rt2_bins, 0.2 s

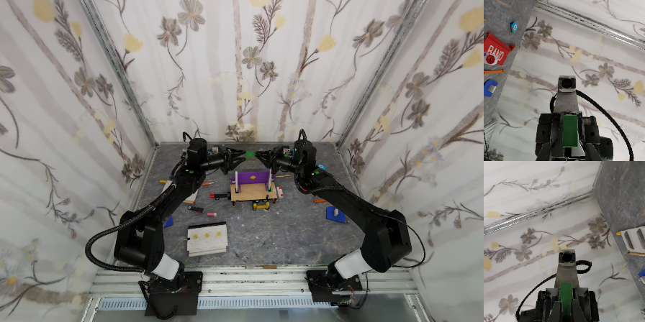R 389 -16 311, 54 82 -20, -35 0 -94, 8. L 382 48 311, 37 -92 -14, 37 1 93, 27. Camera -127 63 893, 64 -2 -77, -1 -100 1

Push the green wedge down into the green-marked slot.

0 128 128 128 128 128 128 255 130 124 127 128 128 128 185
